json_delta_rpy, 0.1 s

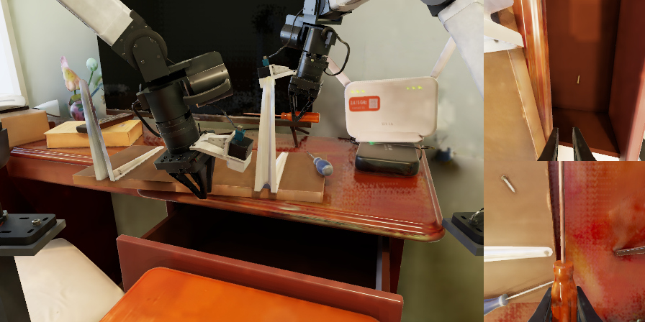R 362 -109 314, 7 24 -97, 96 -26 0, 23. L 110 82 233, 17 -26 -95, -90 35 -26, 16. Camera -436 -8 464, 95 4 -31, 3 -100 -2

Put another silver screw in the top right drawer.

{"right": {"position": {"x": -23.4, "y": -16.6, "z": 1.3}, "rotation": {"roll": -0.9, "pitch": 0.5, "yaw": 0.0}, "grip": 0.00}, "left": {"position": {"x": 21.1, "y": 4.4, "z": 15.3}, "rotation": {"roll": 0.5, "pitch": 0.8, "yaw": -0.6}, "grip": 0.26}}
